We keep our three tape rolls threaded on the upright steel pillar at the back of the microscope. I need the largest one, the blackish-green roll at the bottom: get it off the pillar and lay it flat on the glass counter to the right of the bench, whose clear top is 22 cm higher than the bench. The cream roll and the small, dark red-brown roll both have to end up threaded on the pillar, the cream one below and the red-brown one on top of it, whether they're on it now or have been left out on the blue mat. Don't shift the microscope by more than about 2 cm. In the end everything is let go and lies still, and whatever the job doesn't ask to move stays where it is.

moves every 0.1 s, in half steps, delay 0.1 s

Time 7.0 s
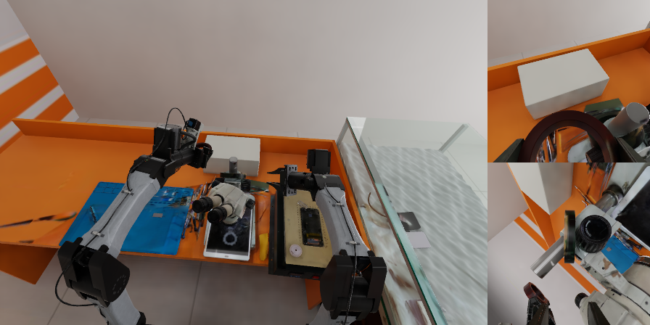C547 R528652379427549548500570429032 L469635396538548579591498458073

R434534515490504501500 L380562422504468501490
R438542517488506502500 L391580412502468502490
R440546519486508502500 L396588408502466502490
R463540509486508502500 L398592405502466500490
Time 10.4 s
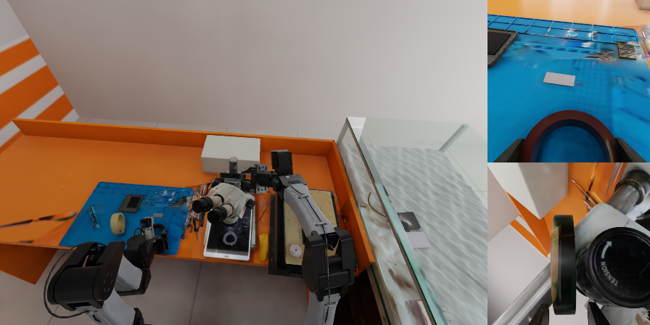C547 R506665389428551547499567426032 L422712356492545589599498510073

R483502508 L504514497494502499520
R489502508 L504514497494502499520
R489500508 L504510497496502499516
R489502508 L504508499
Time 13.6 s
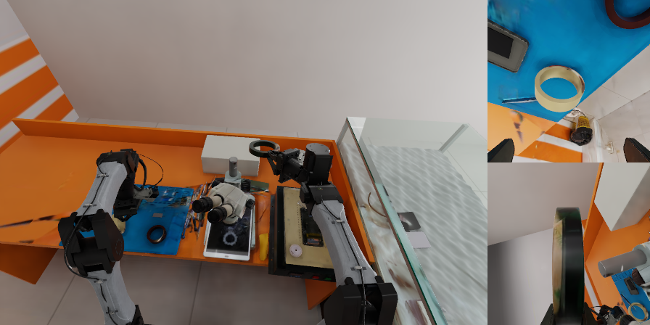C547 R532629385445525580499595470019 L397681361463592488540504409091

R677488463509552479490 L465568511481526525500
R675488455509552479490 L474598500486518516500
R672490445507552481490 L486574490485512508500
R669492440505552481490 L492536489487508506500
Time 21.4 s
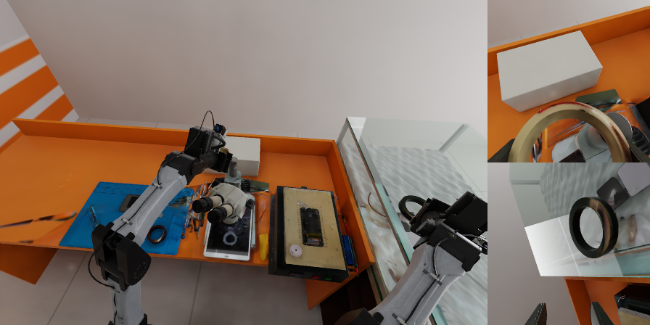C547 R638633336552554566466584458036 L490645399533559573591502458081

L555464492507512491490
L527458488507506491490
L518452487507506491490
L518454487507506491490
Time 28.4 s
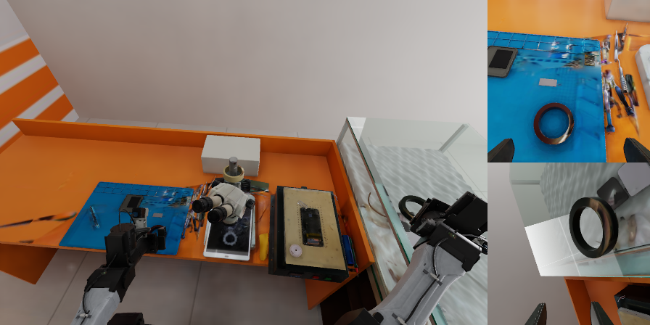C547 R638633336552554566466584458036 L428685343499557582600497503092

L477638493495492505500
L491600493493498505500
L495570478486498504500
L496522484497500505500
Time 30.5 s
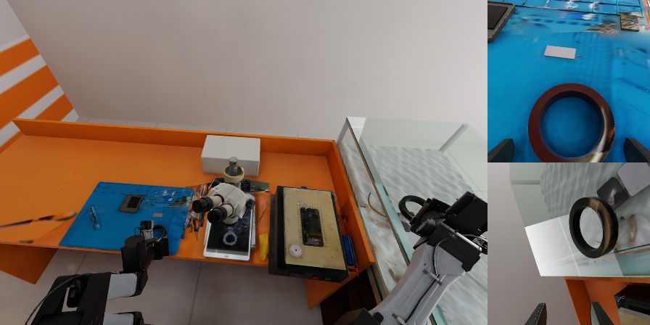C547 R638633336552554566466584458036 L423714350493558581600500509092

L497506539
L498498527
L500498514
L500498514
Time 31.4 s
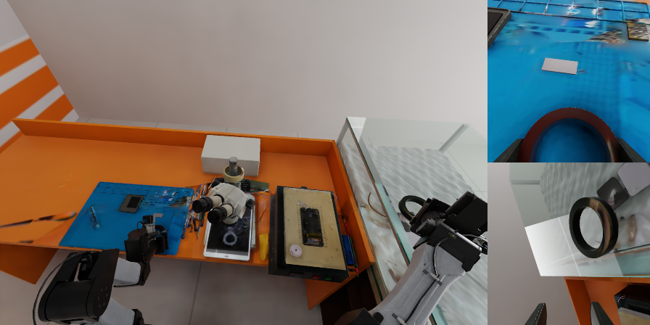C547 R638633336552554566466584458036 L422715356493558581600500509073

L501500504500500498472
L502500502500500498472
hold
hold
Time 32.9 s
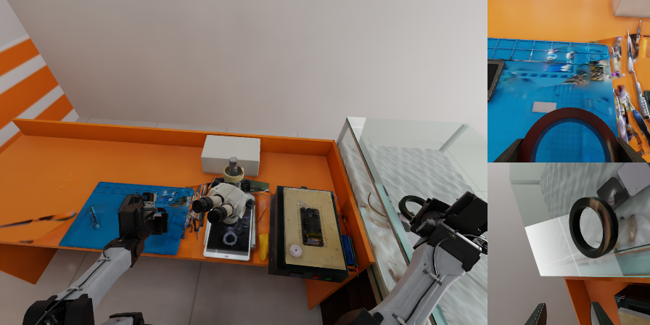C547 R638633336552554566466584458036 L429688363504562578600498497073

L584364569512530502490
L586376569508528503490
L586380567506528501490
L586376569506528501490
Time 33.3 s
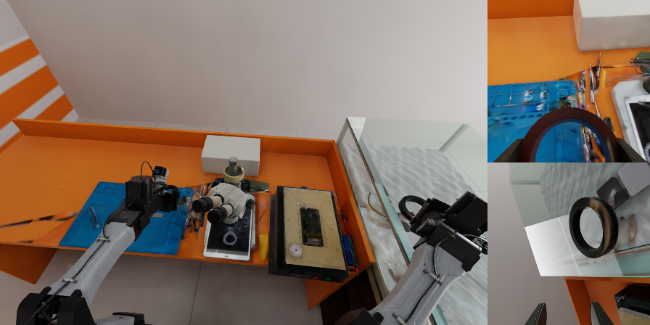C547 R638633336552554566466584458036 L442667375515560578599498483073

L586374569508528501490
L588376566508528501490
L590380564508528501490
L597402555508530501490
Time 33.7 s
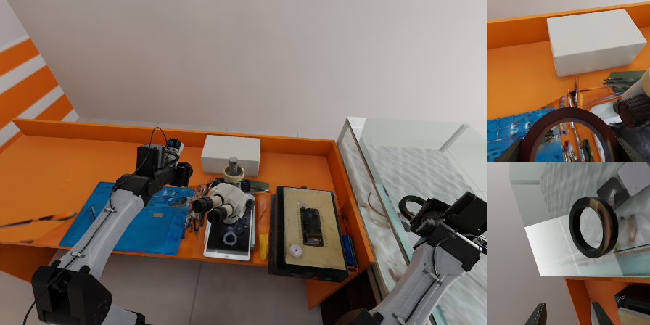C547 R638633336552554566466584458036 L455647386524561576596498471073

L604422548508530501490
L614462534506532501490
L621488527506532501490
L624510519502534502490
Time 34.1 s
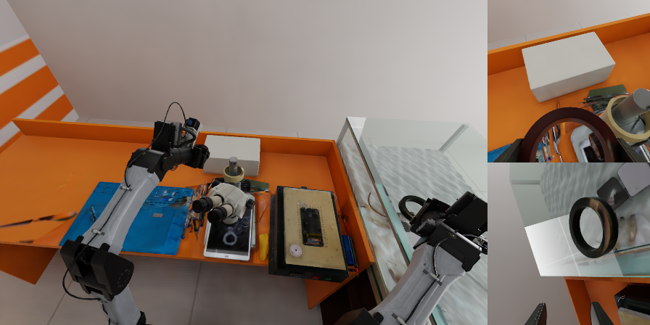C547 R638633336552554566466584458036 L471636395535559573591498458073

L625516515502534502490
L625514515502532500490
L627514512504532499490
L586506506504524499490
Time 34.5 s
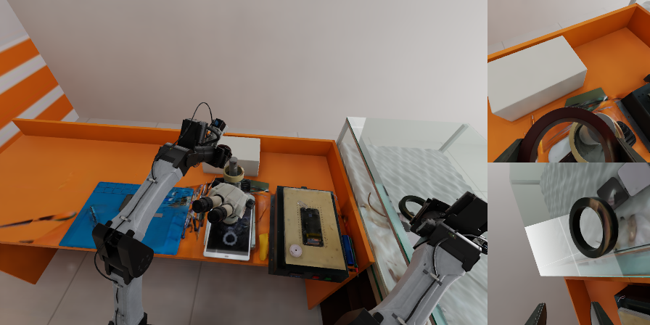C547 R638633336552554566466584458036 L491640399546559567583498445073

L546502500504516501490
L516490498504508501490
L508484499506506499490
L506490501504506499490
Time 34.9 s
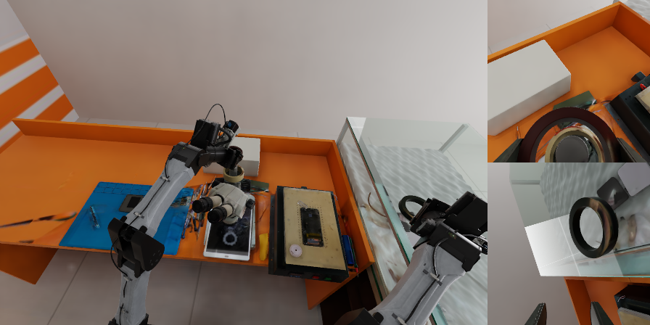C547 R638633336552554566466584458036 L499641399550559563580498439073

L506496499504506499490
L506496499
L504498499
hold
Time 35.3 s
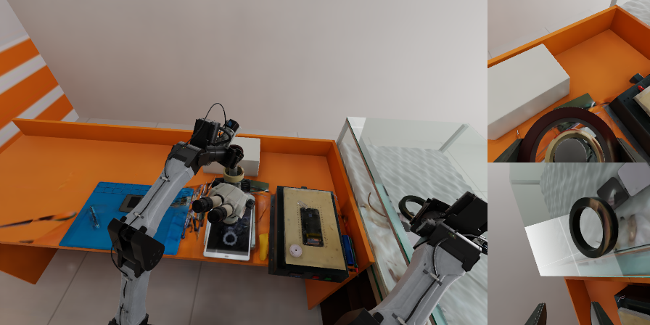C547 R638633336552554566466584458036 L500640399551558563578499438073

hold
hold
L498504498
L498504498
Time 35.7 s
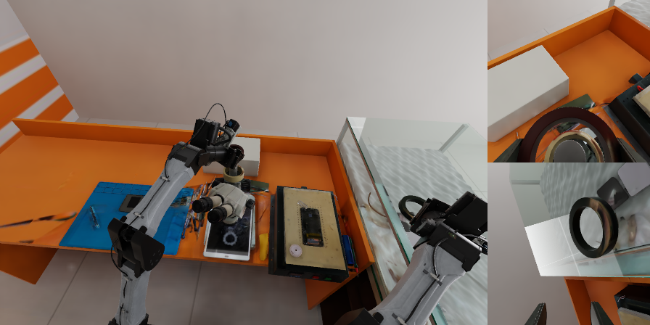C547 R638633336552554566466584458036 L500640399552558563578499437073

hold
hold
L500494498
L500494498
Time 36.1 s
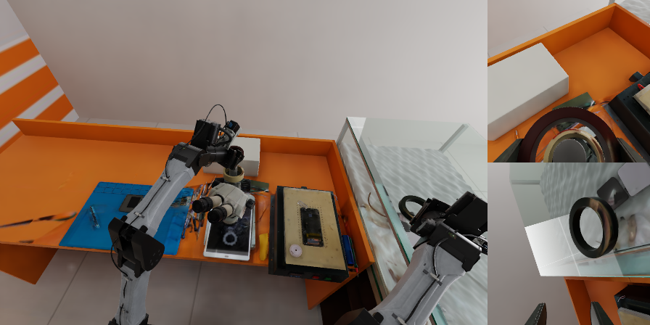C547 R638633336552554566466584458036 L500641399552558563578499437073

L500494498
L498504500496496501490
L498512502494496499490
L496528503494496499490
L499542504496496499490
L498558498488496500490
L495550493482496501490
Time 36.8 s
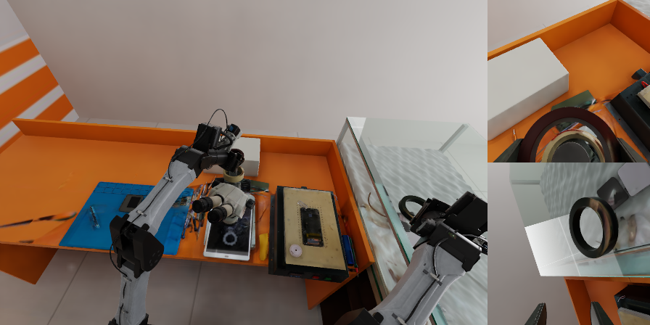C547 R638633336552554566466584458036 L501648400551560561578498437073

L497536492477496497490
L499546494471498496490
L503544504475498495490
L502544512481496495490
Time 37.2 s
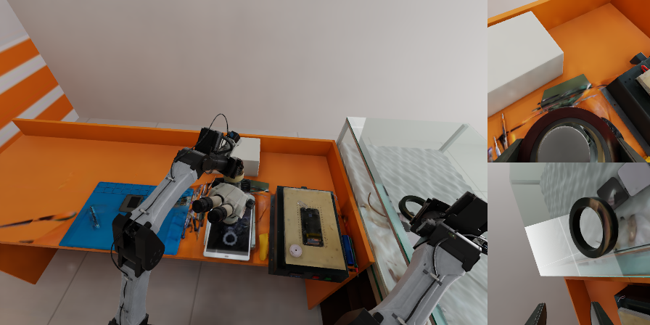C547 R638633336552554566466584458036 L500655397550568554578491438073

L498532512487496496490
L495518511492496497490
L495514511494496499514
L495514511494496499512
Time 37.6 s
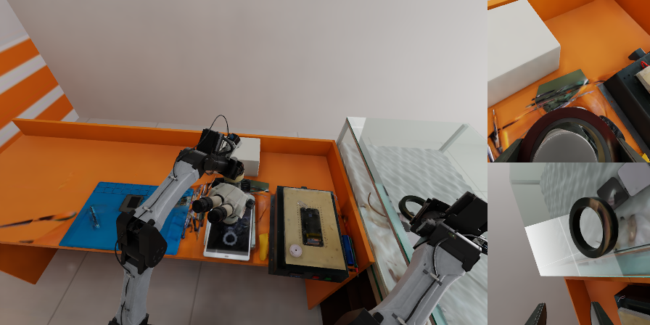C547 R638633336552554566466584458036 L501658397551570550578488438074

L495514511494496499510
L496514513494496499500
L495514511496496499500
L497510506
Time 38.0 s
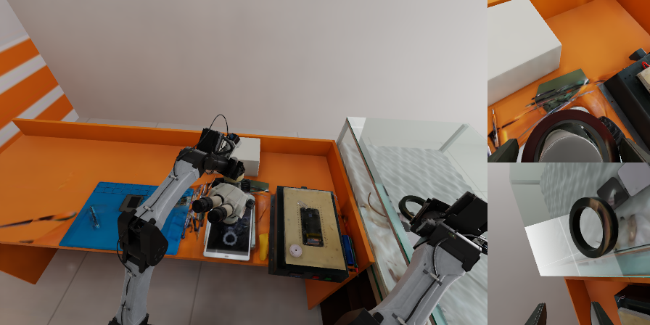C547 R638633336552554566466584458036 L500659398551570550578486439084

hold
hold
L491486491
L481470482
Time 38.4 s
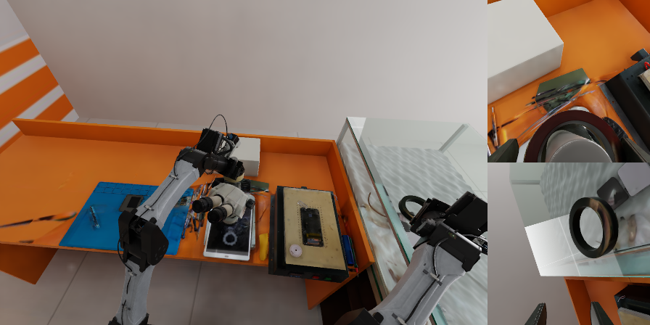C547 R638633336552554566466584458036 L500660398551571549579485440084

L469444468
L462412461
L457374452510502499500
L455350450516502496500
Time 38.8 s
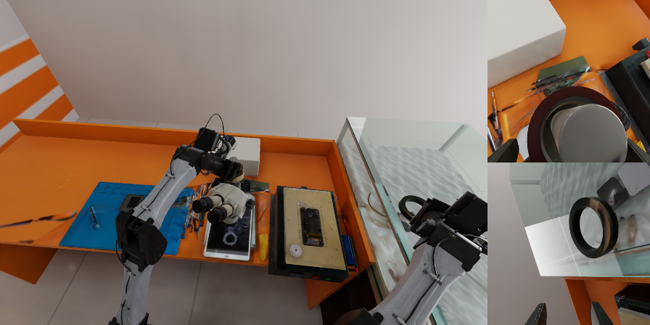C547 R638633336552554566466584458036 L496659394548576544580482443084

L471372464520504495500
L485410478520504495500
L494452483512504498500
L496472486508504501500
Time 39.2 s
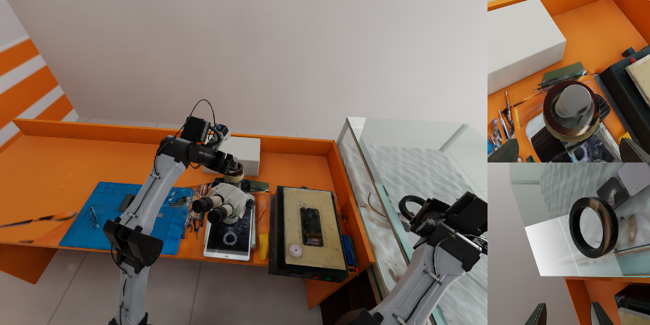C547 R638633336552554566466584458036 L491645391550572548580483443084

L496472486508504501500
L496472486508504501500
L496474486506504501500
L496482488
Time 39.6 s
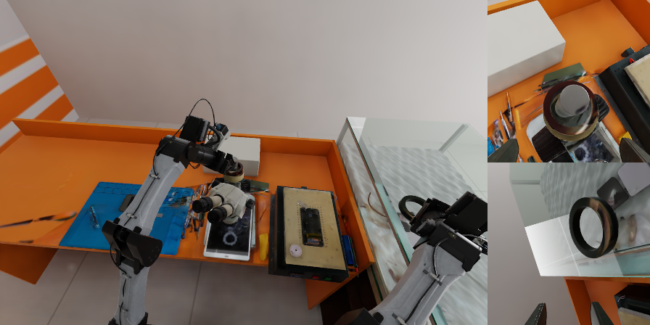C547 R638633336552554566466584458036 L491643390550571549580484441084

L499492494
hold
hold
hold
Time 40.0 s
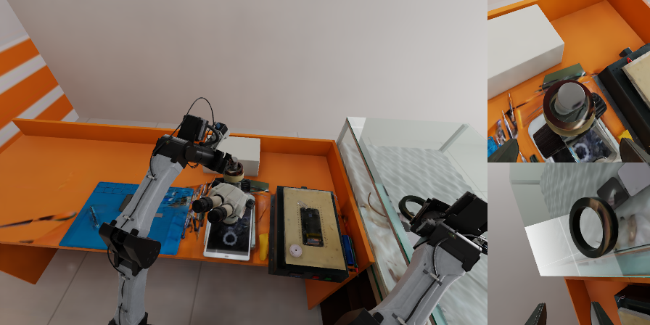C547 R638633336552554566466584458036 L491641389550571549579486440084

hold
hold
hold
hold
L502506502
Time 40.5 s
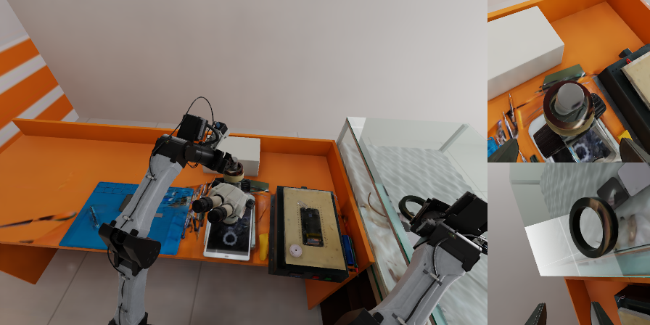C547 R638633336552554566466584458036 L491640389550571550579486440084

L502506502
L502506502
L502506502
L502506502
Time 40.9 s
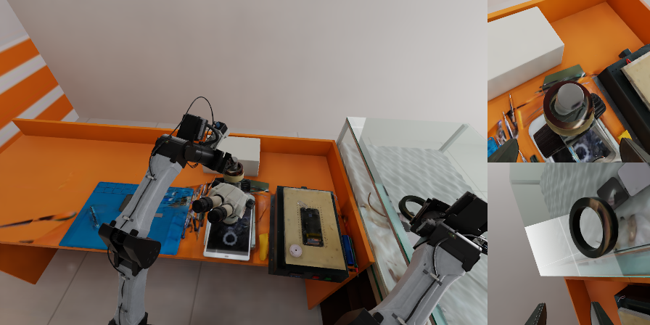C547 R638633336552554566466584458036 L491640389550571550579486440084

L502508502
L502508502
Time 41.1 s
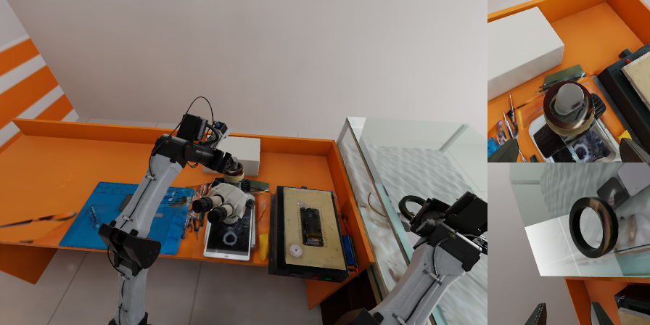C547 R638633336552554566466584458036 L491640389550571550579486440084

done
